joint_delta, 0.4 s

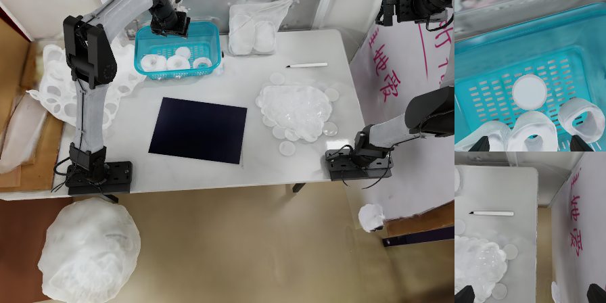R joints -12 75 97 -85 -7 -13, 268 -442 319, 47 2 -88, 3 -100 0, 95. L joints -31 131 122 -66 -4 -17, 444 154 125, 27 -8 -96, -24 -97 1, 69. Camera -286 13 872, 37 -1 -93, -6 -100 -1

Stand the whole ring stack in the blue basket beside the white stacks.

L498489509481498497499
